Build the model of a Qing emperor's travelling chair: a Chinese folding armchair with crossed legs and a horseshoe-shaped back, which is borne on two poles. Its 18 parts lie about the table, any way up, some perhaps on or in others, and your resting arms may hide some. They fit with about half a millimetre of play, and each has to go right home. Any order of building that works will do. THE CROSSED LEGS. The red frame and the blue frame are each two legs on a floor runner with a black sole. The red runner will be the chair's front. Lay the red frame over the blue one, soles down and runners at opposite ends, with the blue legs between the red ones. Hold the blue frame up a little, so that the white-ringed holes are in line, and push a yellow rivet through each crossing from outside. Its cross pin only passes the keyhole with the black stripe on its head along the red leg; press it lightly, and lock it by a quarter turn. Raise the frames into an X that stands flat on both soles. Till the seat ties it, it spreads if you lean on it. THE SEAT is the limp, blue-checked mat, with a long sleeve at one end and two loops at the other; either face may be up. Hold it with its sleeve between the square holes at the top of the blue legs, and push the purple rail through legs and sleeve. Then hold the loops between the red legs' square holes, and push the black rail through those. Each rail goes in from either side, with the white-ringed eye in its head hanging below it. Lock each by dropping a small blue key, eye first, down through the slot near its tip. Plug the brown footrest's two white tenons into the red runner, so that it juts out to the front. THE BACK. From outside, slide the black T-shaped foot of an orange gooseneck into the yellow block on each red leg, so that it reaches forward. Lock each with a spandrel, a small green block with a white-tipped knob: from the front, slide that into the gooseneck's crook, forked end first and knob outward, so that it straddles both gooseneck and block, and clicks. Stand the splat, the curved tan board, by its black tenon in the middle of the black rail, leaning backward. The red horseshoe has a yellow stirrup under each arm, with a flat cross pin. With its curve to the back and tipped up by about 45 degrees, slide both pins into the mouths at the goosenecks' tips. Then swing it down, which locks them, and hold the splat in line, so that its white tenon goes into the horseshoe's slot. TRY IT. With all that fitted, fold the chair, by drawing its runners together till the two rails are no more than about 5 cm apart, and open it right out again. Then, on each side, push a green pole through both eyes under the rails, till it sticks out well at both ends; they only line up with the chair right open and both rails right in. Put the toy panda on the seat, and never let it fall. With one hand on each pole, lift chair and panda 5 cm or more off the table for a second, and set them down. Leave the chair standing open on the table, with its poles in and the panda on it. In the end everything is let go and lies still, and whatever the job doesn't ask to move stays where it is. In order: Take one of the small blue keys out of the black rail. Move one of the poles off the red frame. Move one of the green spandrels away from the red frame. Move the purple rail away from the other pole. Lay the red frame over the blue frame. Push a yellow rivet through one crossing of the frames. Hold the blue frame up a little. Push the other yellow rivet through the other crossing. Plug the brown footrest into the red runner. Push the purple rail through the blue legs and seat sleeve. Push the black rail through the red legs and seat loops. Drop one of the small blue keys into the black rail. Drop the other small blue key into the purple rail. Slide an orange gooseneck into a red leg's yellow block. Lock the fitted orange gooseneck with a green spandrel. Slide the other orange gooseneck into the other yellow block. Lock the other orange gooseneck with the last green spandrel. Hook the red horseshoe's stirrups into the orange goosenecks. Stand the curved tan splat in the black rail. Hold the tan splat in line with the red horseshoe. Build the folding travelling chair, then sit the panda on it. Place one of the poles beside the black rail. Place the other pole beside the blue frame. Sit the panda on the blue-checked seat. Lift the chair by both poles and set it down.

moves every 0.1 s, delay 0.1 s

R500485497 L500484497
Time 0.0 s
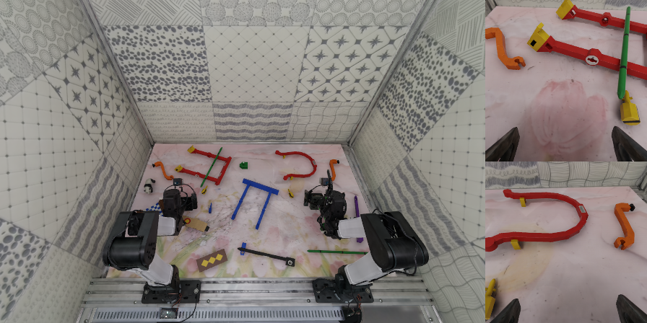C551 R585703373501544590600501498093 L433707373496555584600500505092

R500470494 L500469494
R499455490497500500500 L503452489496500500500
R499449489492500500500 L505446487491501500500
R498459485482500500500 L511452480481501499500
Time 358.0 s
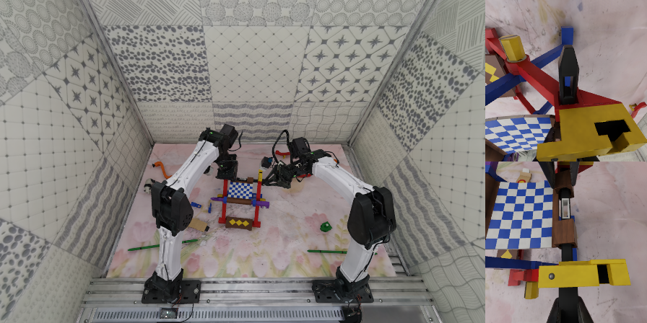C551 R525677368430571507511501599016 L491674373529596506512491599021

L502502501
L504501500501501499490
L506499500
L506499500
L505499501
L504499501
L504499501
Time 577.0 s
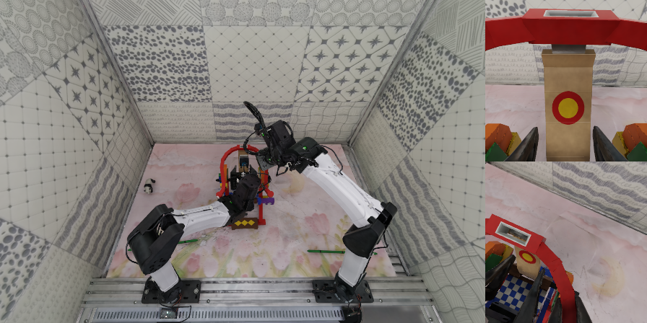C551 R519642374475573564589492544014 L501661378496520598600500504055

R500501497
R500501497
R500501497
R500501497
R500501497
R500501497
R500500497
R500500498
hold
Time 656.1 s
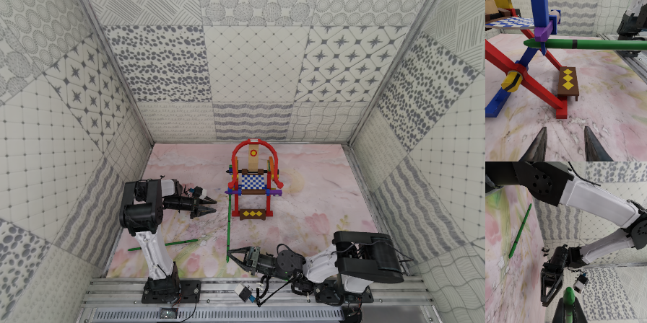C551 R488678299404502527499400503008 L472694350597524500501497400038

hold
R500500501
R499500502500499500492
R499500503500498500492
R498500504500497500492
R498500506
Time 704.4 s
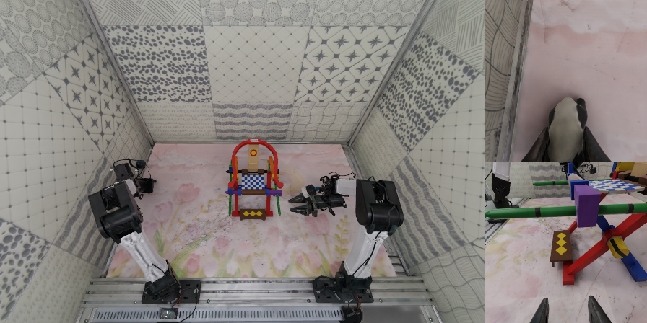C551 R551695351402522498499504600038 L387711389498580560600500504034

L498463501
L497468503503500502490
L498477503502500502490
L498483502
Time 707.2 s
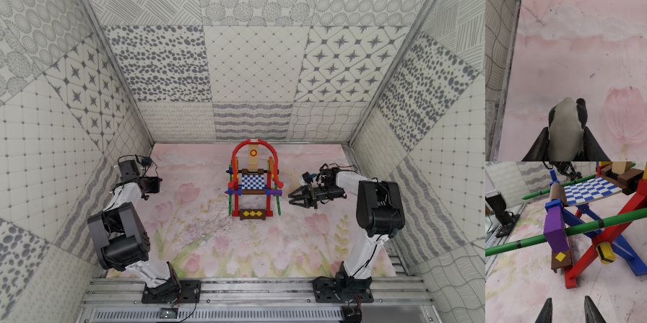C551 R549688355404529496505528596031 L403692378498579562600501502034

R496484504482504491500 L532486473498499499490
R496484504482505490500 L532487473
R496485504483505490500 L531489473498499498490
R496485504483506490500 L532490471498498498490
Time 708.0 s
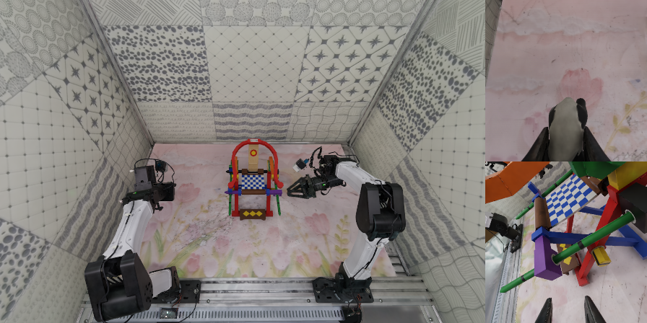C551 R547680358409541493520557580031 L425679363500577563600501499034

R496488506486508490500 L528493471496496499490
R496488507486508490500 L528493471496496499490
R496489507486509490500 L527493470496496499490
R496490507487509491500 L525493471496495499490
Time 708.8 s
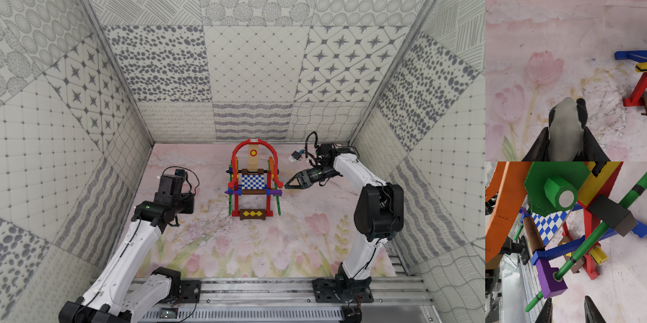C551 R545674362415552494541573555031 L449671346504579561600499494034

R496501509486510490500 L521481476500492501490
R496504509486510490500 L520483476500492501490
R497505511486511491500 L520484477500491501490
R497506511486512491500 L520485479500491502490
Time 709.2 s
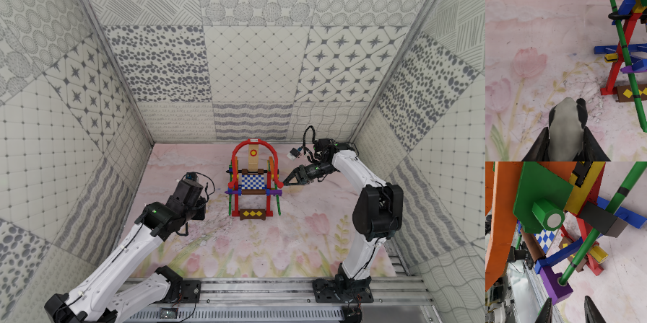C551 R544672364419558494551576541031 L460665338507579561600498492034

R497506511487512491500 L520487482500491502490
R496505512487514491500 L521489484500490503490
R495505514487515491500 L522489485501490503490
R496505513490514492500 L516491490501491503490
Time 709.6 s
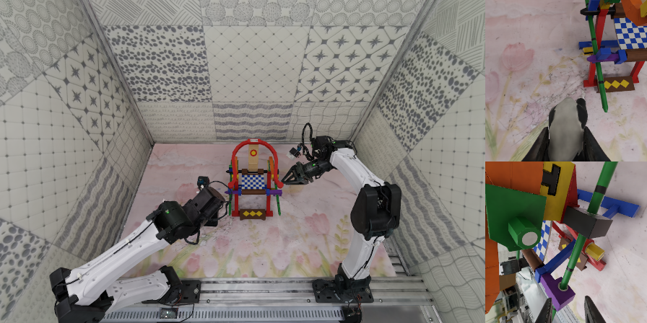C551 R543672365422562495559576526031 L470661332507580560600497492034

R495505516491514492500 L517492492502491502490
R495505517490516491500 L521492493502491502490
R496503517493514492500 L520492494503493503490
R497504515496510494500 L524494495502494503490
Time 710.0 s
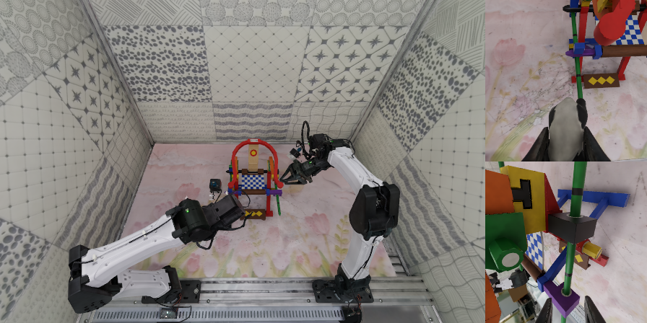C551 R542672366426567496567574504031 L482658327506580559600497494034

R499505513499506496500 L525494496503494503490
R499504512502503498500 L521494497503494503490
R498503511503501498500 L525496498503495503490
R498503511504500498500 L526496498503495504490
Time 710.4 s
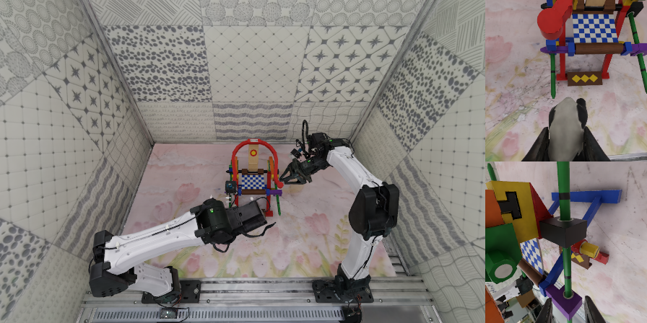C551 R542673367428569498569572496031 L493657324506581559600496496034

R498503509503500499500 L523495499503496504490
R498502506 L526498504503496504490
R499501503 L526499509503496505490
L518499509504497505490
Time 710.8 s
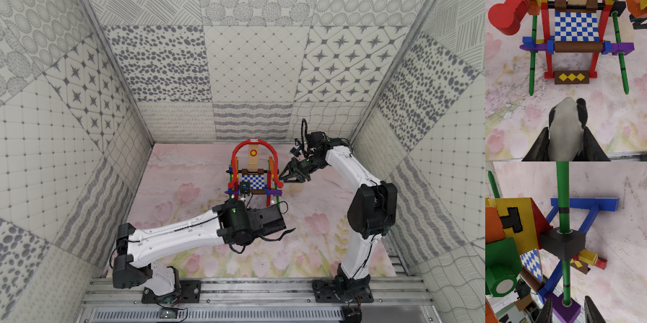C551 R541673369429570499570571497031 L504656323505581559600495498034

L514502516504498505490
L509504523503498505490
L509504534504499504490
L507508541503499504490
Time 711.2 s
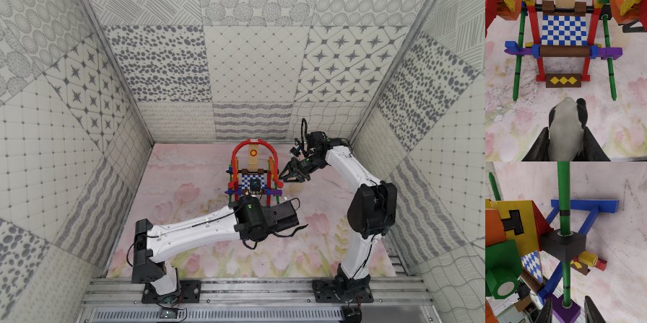C551 R541673369429570500570571498031 L511656327504581559600496499034

L502510543503500504490
L501510542502501504490
L502511541501502503490
L503512540501503503490
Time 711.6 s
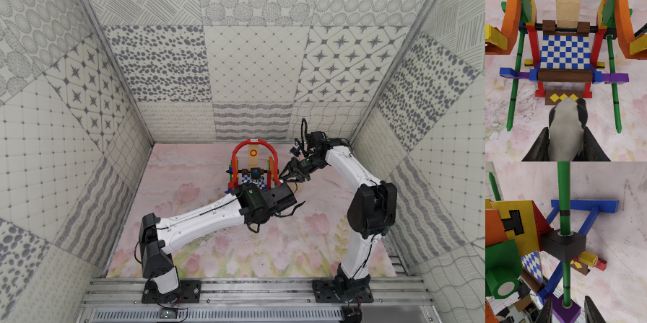C551 R541673370429570500570571498031 L511659340501579561600497502034

L504512538501503503490
L504512536500503503490
L504511533500502503490
L503509532
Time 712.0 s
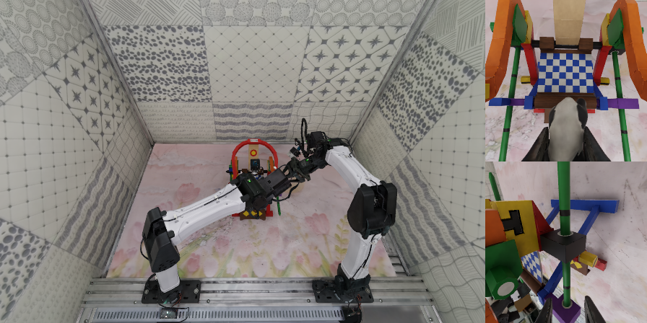C551 R541673370429570500570571498031 L511661350501579561600498501034

L503508530
L502507530
L502508529
L502508526
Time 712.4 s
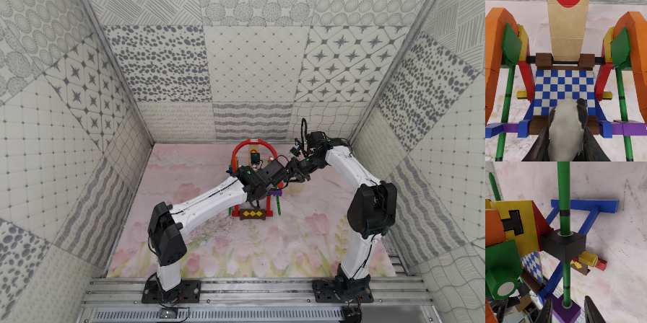C551 R541673370429570500570571498031 L512664359500579561600499501034

L502507522
L502505515
L502505513
L501505513
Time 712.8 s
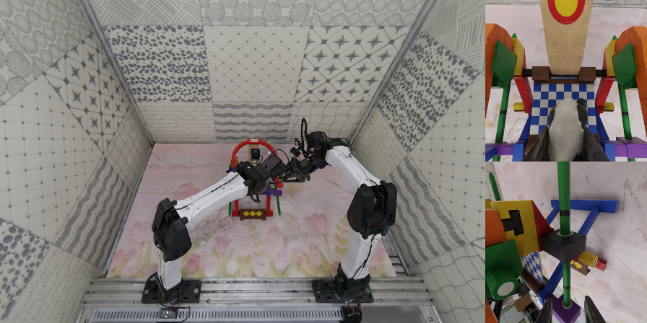C551 R541673370429570500570571498031 L512665364501579561600499500034

L500506514
L500506515
L500506515
L500506514
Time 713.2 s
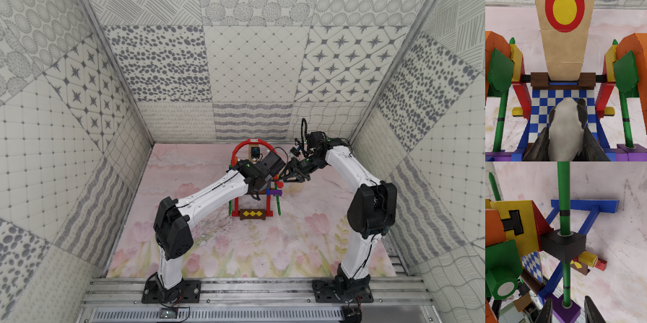C551 R541673370429570500570571498031 L512665367501579561600499500034

L500505511
L500505508
L500504506
L500504506
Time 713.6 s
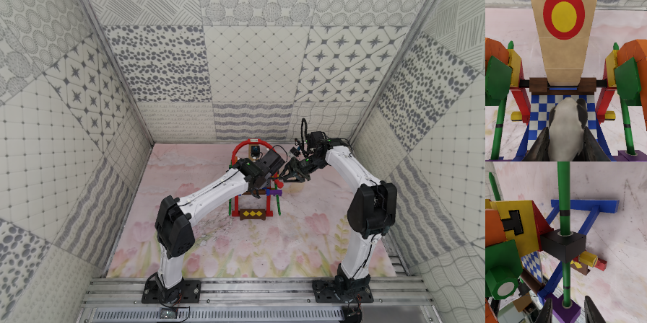C551 R541673370429570500570571498031 L512666369501579561600499500034

L500504506
L500504506
L499504505
L499503503
L499501502
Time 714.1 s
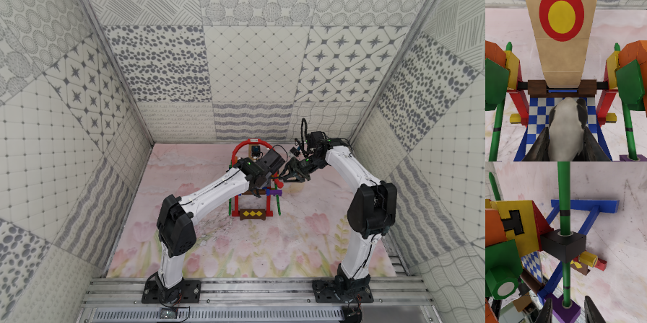C551 R541673370429570500570571498031 L512667370500580561600500500034

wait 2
L499502501
L499505501
L498508502
L498511501
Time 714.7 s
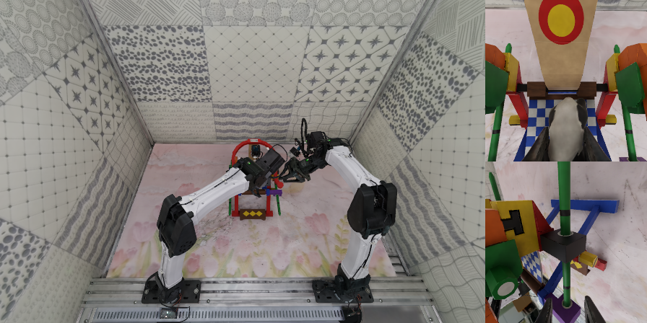C551 R541673369429570500570571498031 L513667371501579561600499500034

L497514500
L497514500
L497511499
L498508499
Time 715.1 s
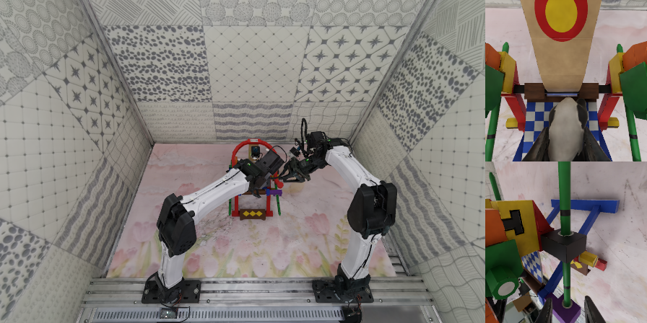C551 R541673369429570500570571498031 L512669371501579561600499500034

L498506498
L498505498
L497506497
L497506497
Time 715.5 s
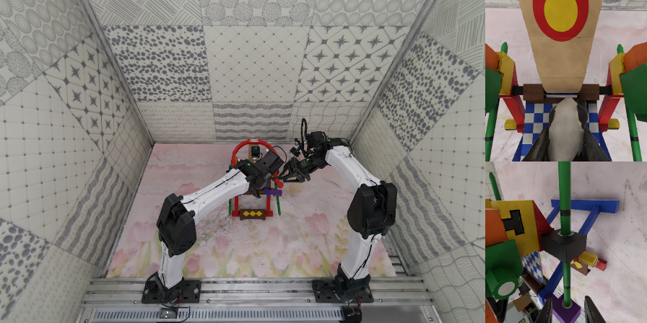C551 R541673369429570500570571498031 L513670372501579562600499500034

L497505497
L497504497
L497504497
L497503498
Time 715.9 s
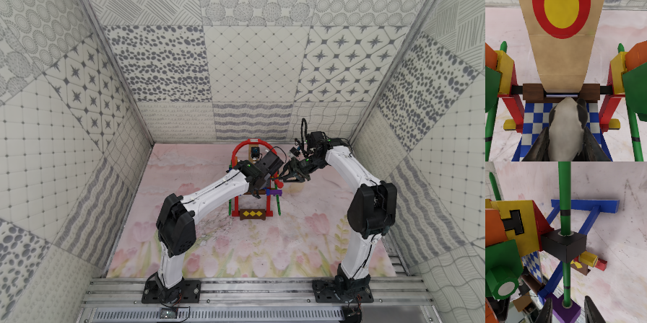C551 R541673369429570500570571498031 L513670372501579562600499500034

L498503498
L497503497
L497503498
L498503498
L498502498
L499502498
L499502499
L498502499
L499502498
L499502499
L499502499
L499502499
L499502499
L499502499
L498504499
L498505499
L498505499
L498505499
L499505499
L499505499
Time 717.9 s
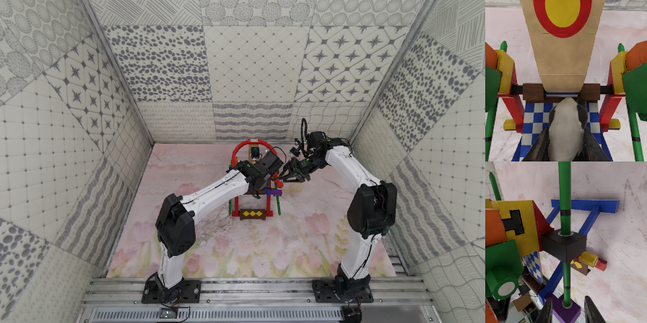C551 R541673369429570500570571498031 L512670372501579562600498500034

L499505499
L499505499
L499504499
L499504499
L499504499
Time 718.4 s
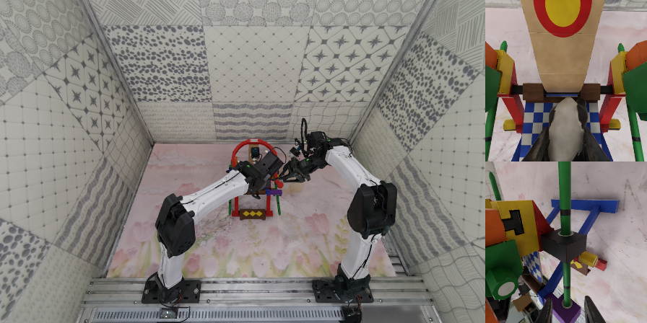C551 R541673369429570500570571498031 L512670372501578562600498500034

L499504499
L499504499
L499504499
L499504499
L499504499
L499504499
L499504499499500501516
L499504499499500501517
L499504499499500501515
L505492505503500496500
L509482509506500493500
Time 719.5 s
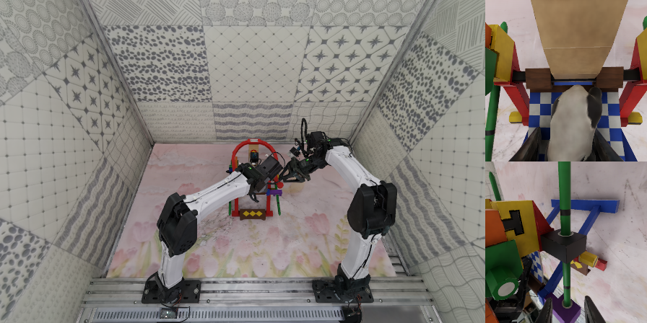C551 R541673369429570500570571498031 L509676369495582557600506500049

L509482508506500493500
L508483507505500493500
L507484506504500494500
L505486504503500495500
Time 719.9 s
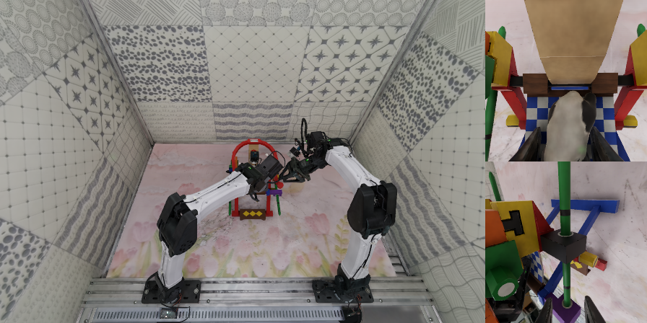C551 R541673369429570500570571498031 L511675370497581559600503500049

L503489502502500497500
L501494499
L500496499
L499497498
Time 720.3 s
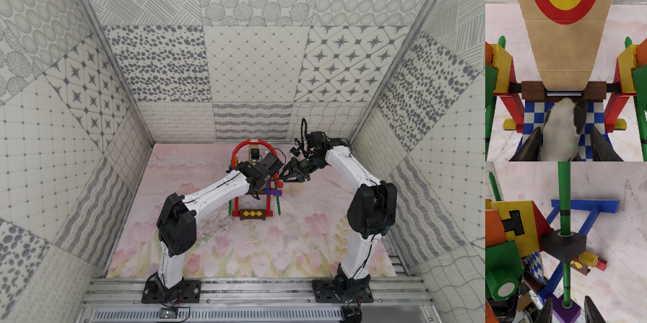C551 R541673369429570500570571498031 L512672371500579561600500500049

hold
hold
hold
L500502499
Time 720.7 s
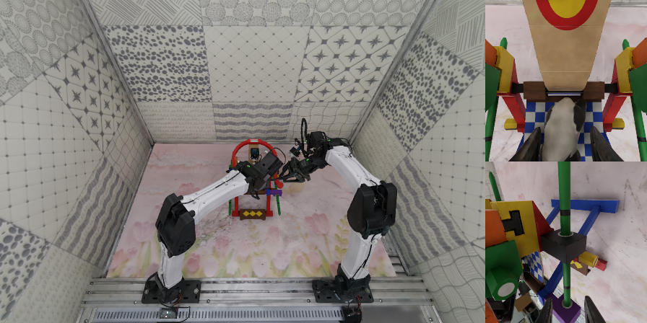C551 R541673369429570500570571498031 L512671371500579561600500500049

L500502499
L500502499
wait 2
L499499500500500500507
L499496500500500500507
L499496500
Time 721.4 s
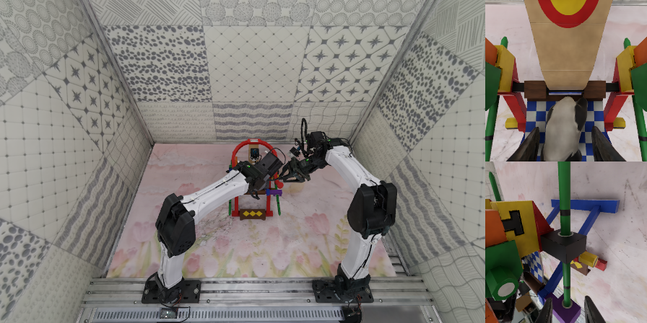C551 R541673369429570500570571498031 L512672371500579561600500500052

L499497500
hold
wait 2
L499493497
L498485494
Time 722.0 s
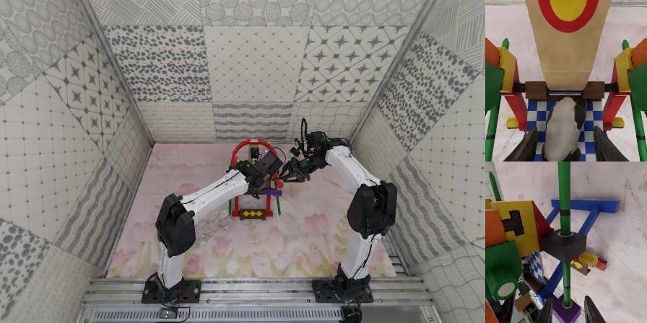C551 R541673369429570500570571498031 L512671371500579561600500500056

L498477489
L498474486
L497472475
L496471466
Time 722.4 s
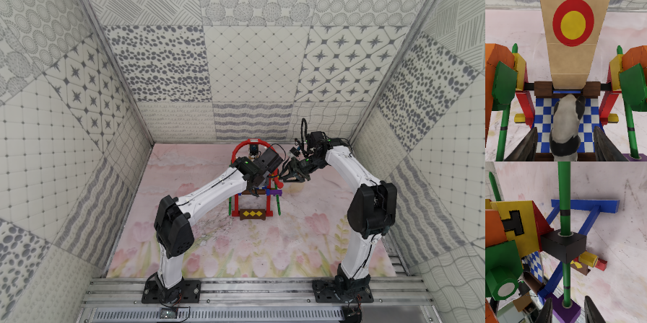C551 R541673369429570500570571498031 L511665370500579561600499500056

L495471460500500502491
L492469460500499502491
L489470461501498503492
L488471461500497503500
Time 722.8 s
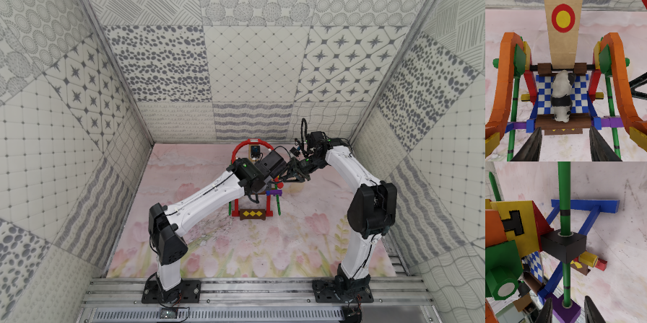C551 R541673369429570500570571498031 L512654357504580560600497497047

L481471479497499498482
L475470497493501492484
L469478512488504488492
L469486517485508487500
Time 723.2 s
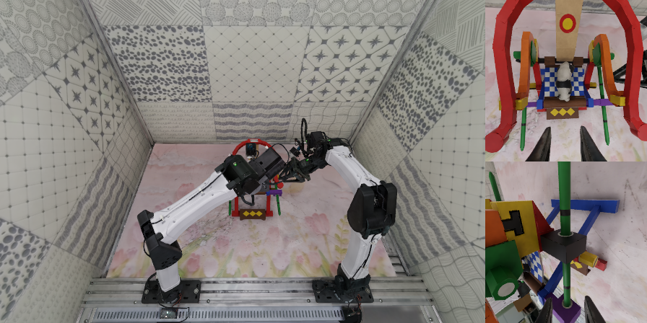C551 R541673369429570500570571498031 L507642352509580559599490498029

L475498514484514486500
L482505511484519485500
L486507511487521483500
L488507512491522481500
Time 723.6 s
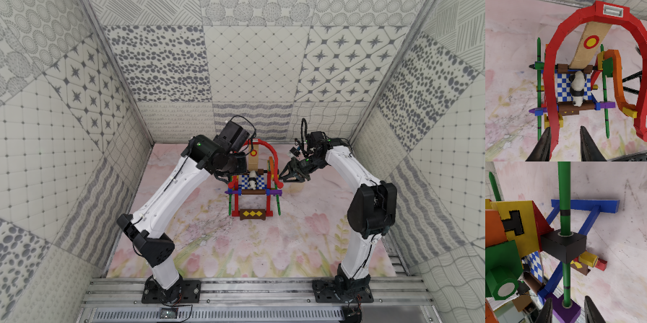C551 R541673369429570500570571498031 L493639360524585546597475496029

L490508514495522478500
L492508516499521476500
L493514517498520475500
L495519518496519475500
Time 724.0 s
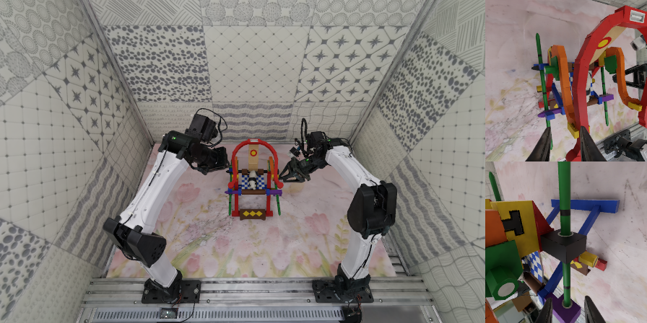C551 R541673369429570500570571498031 L485642364542584536591459490029

L500528514491516479500
L504538511486513483500
L508538507486511488500
L507542505484508490500
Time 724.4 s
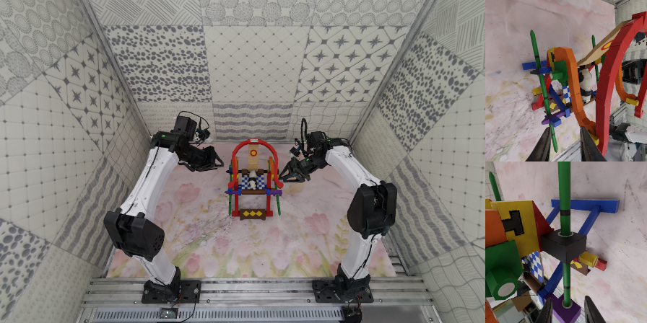C551 R541673369429570500570571498031 L479648369560576525580442485029

L503542502483506491500
L502539501483504492500
L502540500483503493500
L503536499485503493500
